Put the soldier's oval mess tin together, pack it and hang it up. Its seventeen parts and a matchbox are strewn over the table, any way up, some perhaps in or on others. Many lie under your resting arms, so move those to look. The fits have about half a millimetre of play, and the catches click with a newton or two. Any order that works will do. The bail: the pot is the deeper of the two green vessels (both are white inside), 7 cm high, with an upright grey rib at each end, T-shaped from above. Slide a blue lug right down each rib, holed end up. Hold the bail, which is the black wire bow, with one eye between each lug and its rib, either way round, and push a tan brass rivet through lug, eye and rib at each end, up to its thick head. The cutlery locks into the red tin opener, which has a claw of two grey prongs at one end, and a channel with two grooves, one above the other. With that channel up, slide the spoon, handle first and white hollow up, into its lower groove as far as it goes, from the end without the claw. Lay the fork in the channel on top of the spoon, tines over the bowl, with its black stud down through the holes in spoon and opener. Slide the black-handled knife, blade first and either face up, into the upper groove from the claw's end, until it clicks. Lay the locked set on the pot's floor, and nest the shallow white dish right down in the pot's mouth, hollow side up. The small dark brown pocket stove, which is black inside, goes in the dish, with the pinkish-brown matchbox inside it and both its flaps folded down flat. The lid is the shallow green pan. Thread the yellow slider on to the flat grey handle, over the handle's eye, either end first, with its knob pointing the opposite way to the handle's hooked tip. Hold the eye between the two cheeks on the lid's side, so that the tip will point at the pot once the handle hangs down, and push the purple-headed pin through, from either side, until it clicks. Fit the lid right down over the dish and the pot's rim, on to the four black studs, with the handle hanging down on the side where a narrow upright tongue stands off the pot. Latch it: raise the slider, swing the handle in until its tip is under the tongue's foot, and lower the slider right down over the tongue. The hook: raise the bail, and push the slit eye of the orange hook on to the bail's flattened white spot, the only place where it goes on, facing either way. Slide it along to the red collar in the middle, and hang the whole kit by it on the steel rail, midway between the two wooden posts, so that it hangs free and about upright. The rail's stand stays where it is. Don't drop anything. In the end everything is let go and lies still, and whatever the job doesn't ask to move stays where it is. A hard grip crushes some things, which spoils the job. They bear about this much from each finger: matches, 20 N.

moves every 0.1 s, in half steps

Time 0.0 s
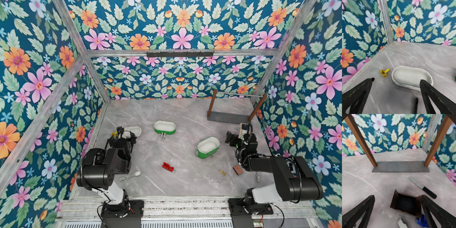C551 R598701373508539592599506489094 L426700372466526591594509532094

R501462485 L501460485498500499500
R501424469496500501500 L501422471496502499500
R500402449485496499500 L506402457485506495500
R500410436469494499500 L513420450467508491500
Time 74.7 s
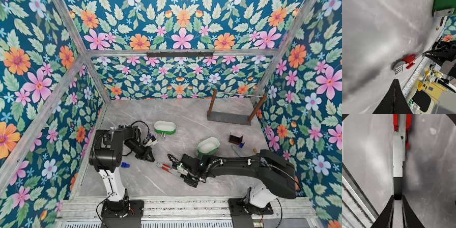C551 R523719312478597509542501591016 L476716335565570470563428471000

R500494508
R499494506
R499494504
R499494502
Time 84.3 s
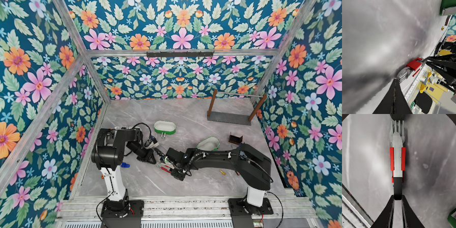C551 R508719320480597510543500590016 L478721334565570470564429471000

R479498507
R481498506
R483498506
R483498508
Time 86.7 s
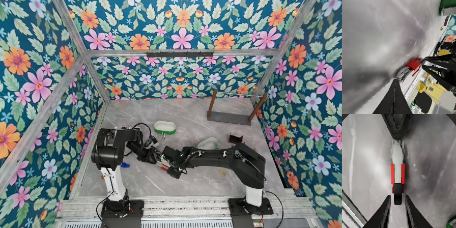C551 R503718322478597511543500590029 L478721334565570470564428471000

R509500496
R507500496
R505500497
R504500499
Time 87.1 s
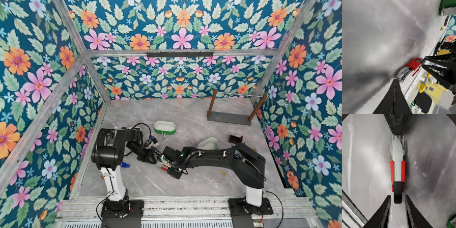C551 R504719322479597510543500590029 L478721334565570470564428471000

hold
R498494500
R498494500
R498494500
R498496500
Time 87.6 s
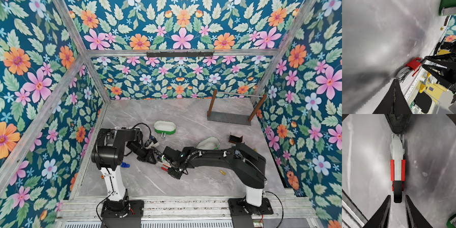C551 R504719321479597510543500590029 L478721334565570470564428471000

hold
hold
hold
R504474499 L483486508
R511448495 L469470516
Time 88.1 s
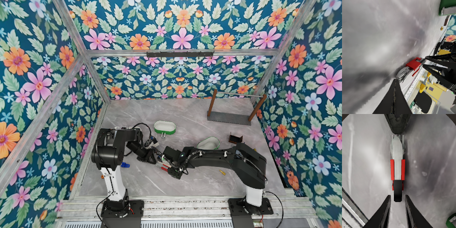C551 R505718321479597510543500590029 L478721334565570470563428471000

R536430512501488498509 L451446520506496509500
R556422530501474494509 L438426523512492518500
R568436546502464489514 L440420514518490525500
R573450547499456486510 L447422508519490530500
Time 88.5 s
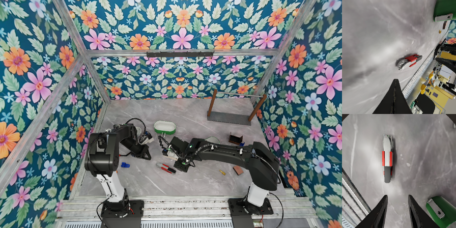C551 R513707327480597511536497593044 L470711337561576478569435468000

R560466529499456486505 L456440504515488527500
R559470525497452486510 L454446505511484530500
R560468529497450488510 L448444508514482532500
R552468529498454490506 L451448511513482530500
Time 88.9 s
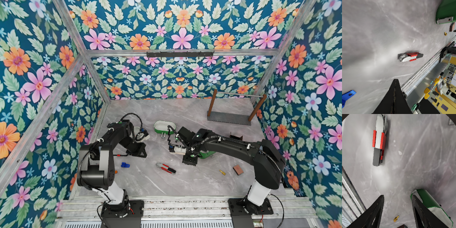C551 R524703334485599507518496598056 L465703337552585488579448467000

R557468534498452490510 L450440514517482531500
R559472533497448488510 L447440512518480533500
R551478525496454491505 L451446511517480529500
R556482530496454491510 L449440512519480530500
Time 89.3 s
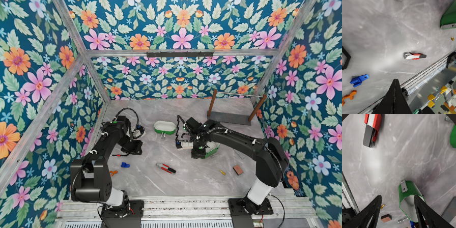C551 R533699341489599505500495600068 L460695338540591499587461469000

R561490531495450489509 L448438514520480532500
R553492527496454491505 L452444513517482531500
R555496532495454489510 L450440514520480532500
R552502529495454489510 L451442511517480531500
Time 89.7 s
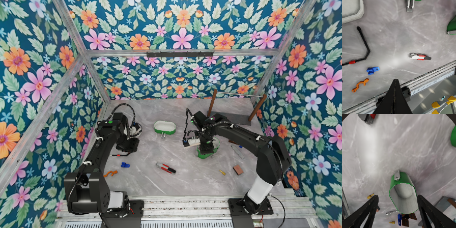C551 R542697347492600504481494598082 L454688339528596509593476473000

R550506531495456489505 L452442513519480530500
R538512520493466489500 L462454513516484523500
R532514515493470487510 L466460512515486519500
R527514512493472489510 L470464511512488518500
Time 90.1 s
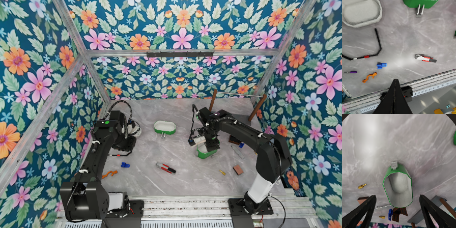C551 R549697351494600504467494594091 L449683339517597515597486478000

R528512516493476489506 L472462513514490517500
R528512516493480489500 L475460514516490517500
R524512513491482490500 L478462513516492515500
R520514508492484492500 L480464513515492513500
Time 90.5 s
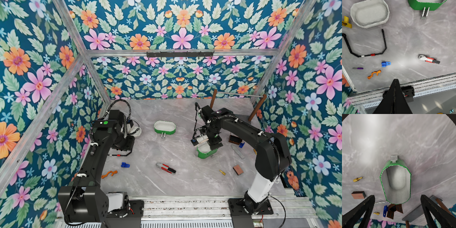C551 R552697354497600504459495591093 L447680339511598518598492481000

R520514506492484492500 L481466515513492511500
R520514506492486492500 L481466515513492511500
R518514506492486492500 L481466515515494511500
R513514503492490492500 L485470514512494509500
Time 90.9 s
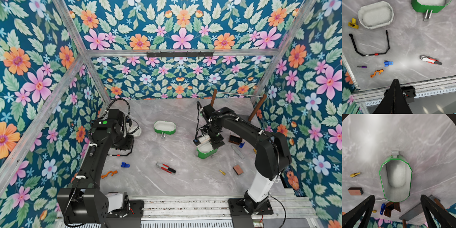C551 R554697355498600504455495589093 L446679339508598520598496482000

R509512502492492494500 L489472513512496507500
R506510499492496494500 L491474512512496506500
R506510499491496496500 L491476512512496506500
R506510499491498496500 L491476512512496506500
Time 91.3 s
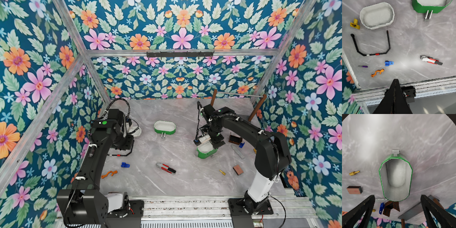C551 R555697356499600504453496588093 L445678339507598521598497483000

R504512499491498496500 L491478512511496504500
R501512496493498496500 L493480512509498504500
R501508494495498497500 L496488509507498503500
R501500496 L497494507
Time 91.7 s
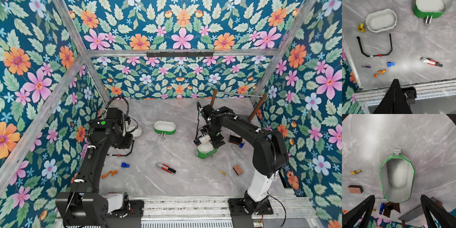C551 R556699355500600501452500588093 L444676340505597524599499484000

L499500504
L499500504
hold
hold
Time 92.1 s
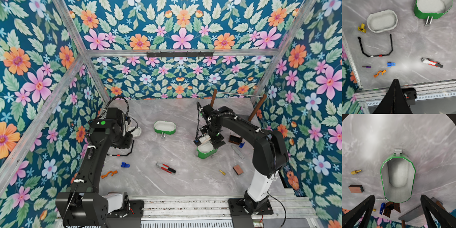C551 R556699355500600500452500588093 L444675340504597525599500484000

hold
hold
R500520500
R500534500
R502542500
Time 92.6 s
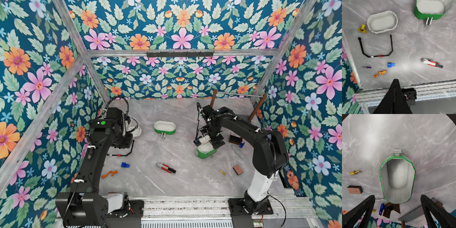C551 R556700355500600500452500588093 L444675341504597525599500484000

R501546498
R498542500
R498538500
R498536500
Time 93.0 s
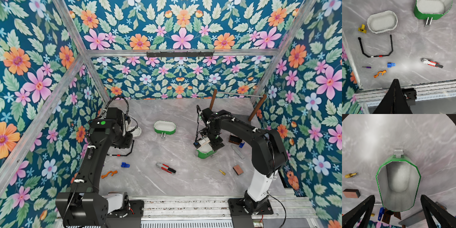C551 R556705355500600500452500588093 L444675341504597525599500484000

R498532500
R500532500
R500532498
R501530498
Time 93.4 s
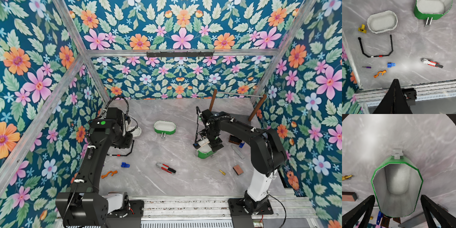C551 R556708355500600501452499588093 L444675341504597525599500484000

R501524498
R501520498
R501516496
R503516493
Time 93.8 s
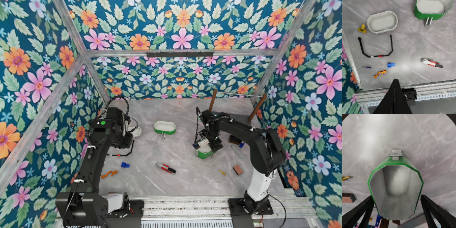C551 R555709356500600501452499588093 L444675341504597525599500484000

R503514493
R503514493
R501512496
R500508498
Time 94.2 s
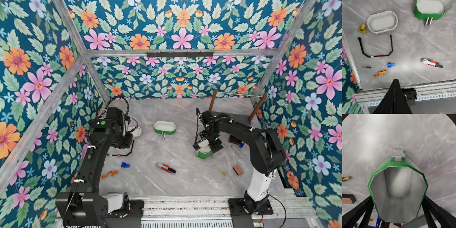C551 R556710355500600501452500588093 L444675341504597525599500484000

hold
hold
R500500498500500500460
R500500498498500499460
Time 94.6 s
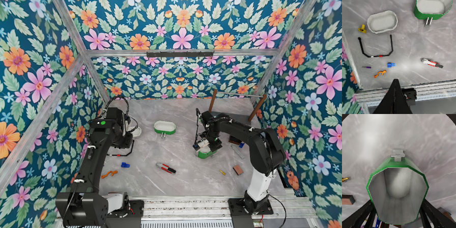C551 R556711355500600501452500588078 L444675341504597525599500484000

R500500498498500499460
R500500498500500498460
R500500498500500500460
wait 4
R495472497498504500490
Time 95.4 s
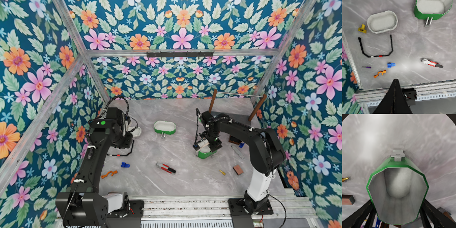C551 R556711355500600501452500588078 L444675341504597525599500484000

R493444496498508500490
R473442488500522500490
R456442486502536501490
R442452489507548504490
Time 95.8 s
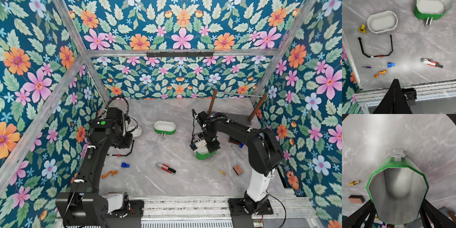C551 R552708351503600497461504592078 L444675341504597525599500484000

R439460492508556506490
R441464493508560506490
R441464495508564506490
R444472499510558508490
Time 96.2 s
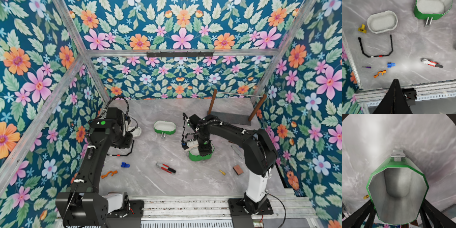C551 R543708347504600497485504599078 L444675341504597525599500484000

R449478502510552508490
R459482508510542508490
R471488517511530510490
R479488523511518510490
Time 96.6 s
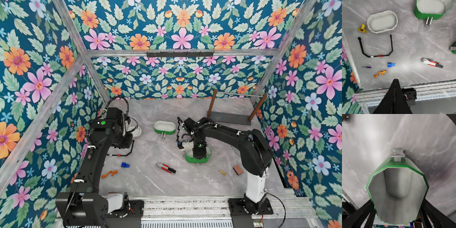C551 R539710345505600496503504600078 L444675341504597525599500484000

R482490527513510511490
R485494524511506510490
R489496521508504508490
R490500519508502508490
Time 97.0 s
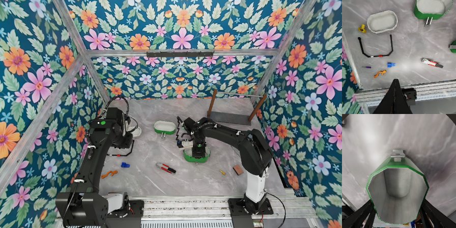C551 R538710346504600497506503600078 L444675341504597525599500484000

R492506518508502508490
R491508516508502506490
R491508516508502506490
R491506516506502507490
R491506516506500507490
R491506516506500507490
R491506516506500507490
R491506516506500507490
R491506516506500507490
R491506516506500507490
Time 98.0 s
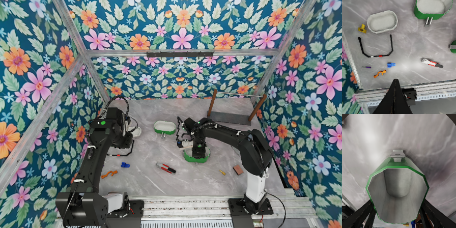C551 R538711345504600497507502600078 L444675341504597525599500484000

R491506516506500507515
R491506516506500507515
R491506516506500507514
R493500514505500505500
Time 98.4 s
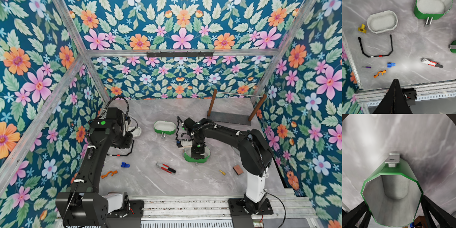C551 R537712347501600500507500600092 L444675341504597525599500484000

R497498507
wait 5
R500474502
R503450503
R529438508502506508496
R554432512505510513500
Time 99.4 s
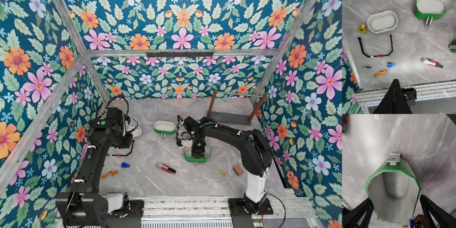C551 R538709347499600499507501600090 L444675341504597525599500484000

R560438511507510513500
R575448511509512512492
R578464509507510513493
R584478501505510513500
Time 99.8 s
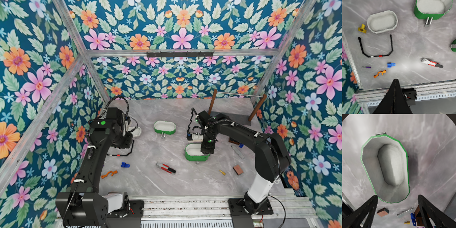C551 R551703350494600503516498599082 L444675341504597525599500484000

R583480503504510518493
R577476505507510521493
R571476506509508521500
R571480506509508521493
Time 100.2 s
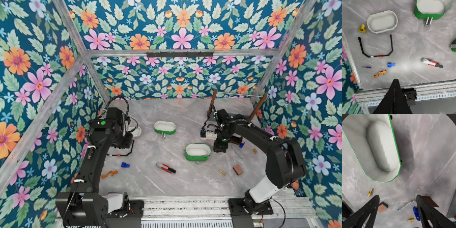C551 R566702351487599506526498597074 L444675341504597525599500484000

R571484504509506521493
R571486504507506521500
R571490504507506523493
R569492504509506522493
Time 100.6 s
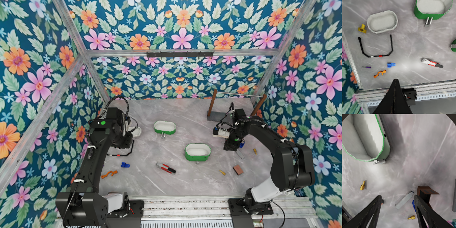C551 R580702353479597510535498594064 L444675341504597525599500484000

R566494503509506522500
R566496503509504522493
R565498507511504522493
R563504506509504521500
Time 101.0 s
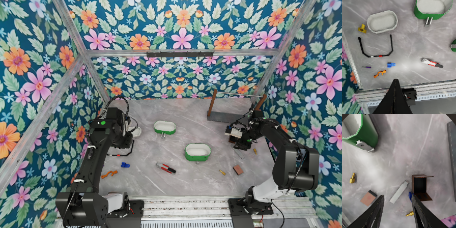C551 R594702355472595517543497590056 L444675341504597525599500484000

R563512504507504521493
R563518504505504521493
R558516503505504521500
R536506504506502517500
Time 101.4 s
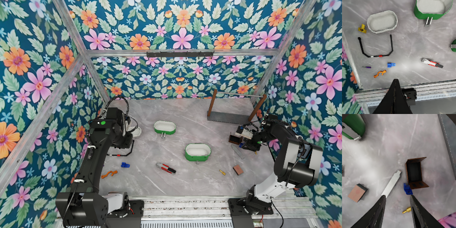C551 R607707355466592520549499587049 L444675341504597525599500484000

R527498508508500515493
R523492511509500514493
R526494513508502515500
R525494511505502513500
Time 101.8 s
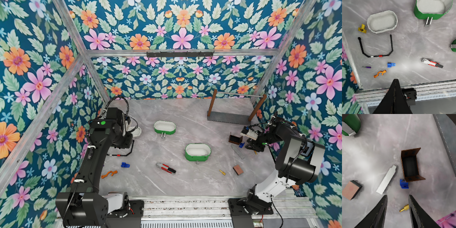C551 R612708356463590523551499586043 L444675341504597525599500484000

R516492509505500511500
R512490507504500509500
R509490504504502509500
R509492504502502510500
